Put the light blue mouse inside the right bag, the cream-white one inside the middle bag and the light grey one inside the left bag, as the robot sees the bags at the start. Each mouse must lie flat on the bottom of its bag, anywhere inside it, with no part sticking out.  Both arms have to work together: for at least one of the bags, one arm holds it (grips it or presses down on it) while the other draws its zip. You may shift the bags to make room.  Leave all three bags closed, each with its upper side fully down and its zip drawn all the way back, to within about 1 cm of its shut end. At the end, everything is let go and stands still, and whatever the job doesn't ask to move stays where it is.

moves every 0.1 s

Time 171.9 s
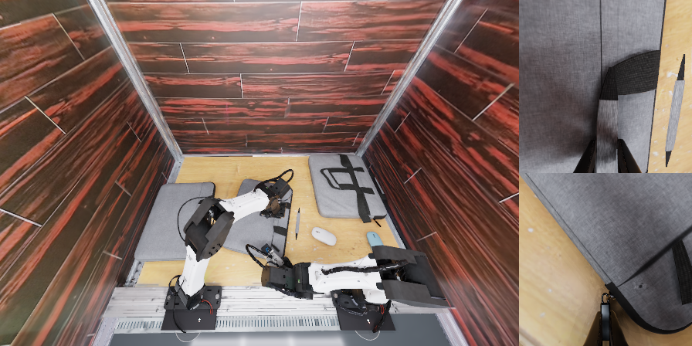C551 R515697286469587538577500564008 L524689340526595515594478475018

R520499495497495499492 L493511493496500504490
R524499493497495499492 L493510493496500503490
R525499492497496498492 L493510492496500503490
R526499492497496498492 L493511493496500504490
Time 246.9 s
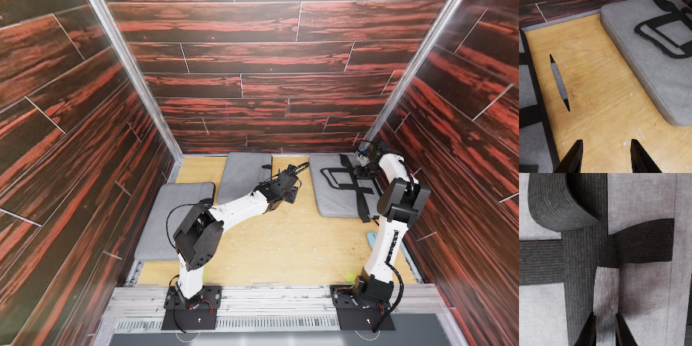C551 R634683392501596528600500497019 L537663358542567561587490451041

R500504498
R500504498
R500504498
R500504498
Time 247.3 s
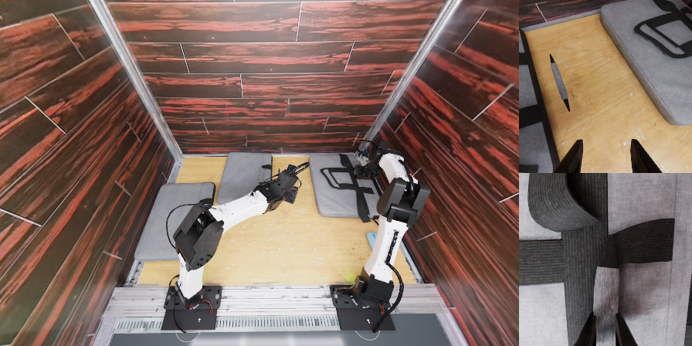C551 R634683392501596528600500497019 L537663358542567561587490451041

R500504498
R500504497
R500504497
R499504497
R499504497
R500504497
R500504497
R495493498
R490483499
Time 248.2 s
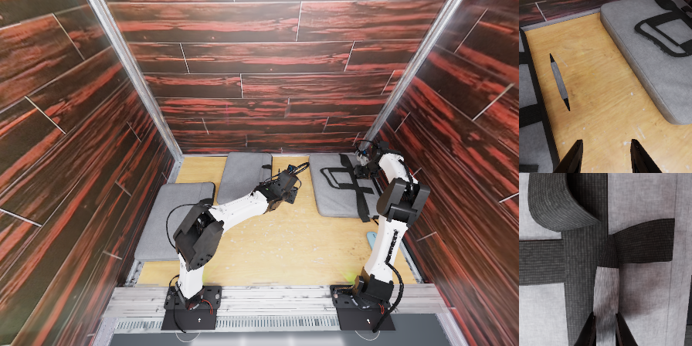C551 R634683392500596528600501496019 L537663358542567561587491451041

R477482497
R466482495498500500490
R454484493
R445484492497498501490
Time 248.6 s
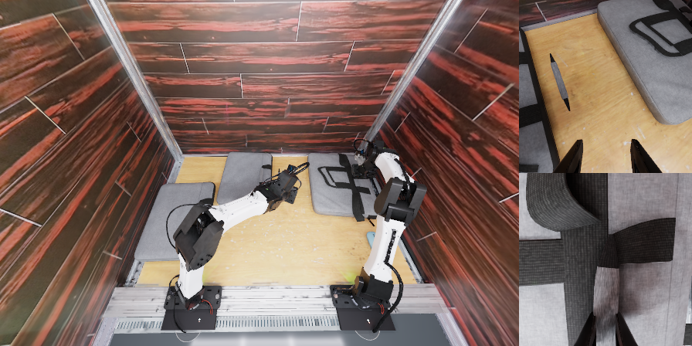C551 R629683392502596526600500491019 L537663358542567561587491451041

R441485491497496501490
R441486491497496501490
R442487488496496502490
R443487487496496502490
